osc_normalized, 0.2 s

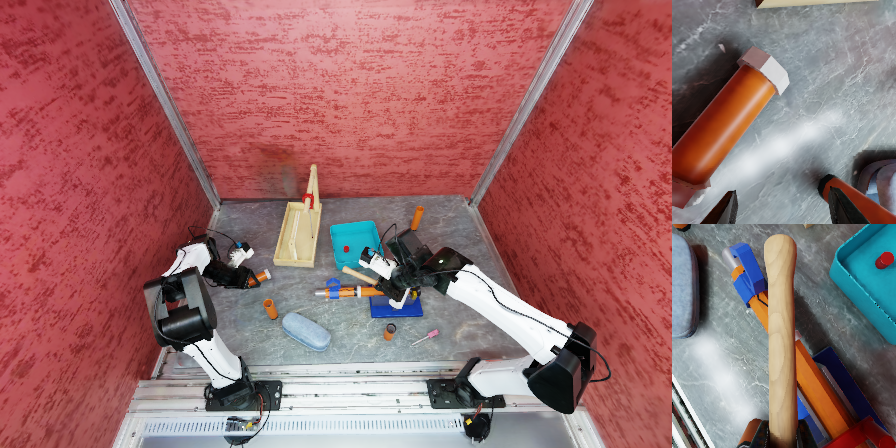R 238 -73 194, 25 42 -87, 86 -51 0, 15. L 307 333 70, 10 -51 -85, -27 -84 47, 53. Camera -116 51 888, 64 0 -77, -1 -100 0

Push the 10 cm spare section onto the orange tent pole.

[0.000, 0.000, 0.000, 0.000, 0.000, 0.000, 1.00, -0.038, -0.015, 0.014, -0.052, 0.132, 0.164, -0.15]
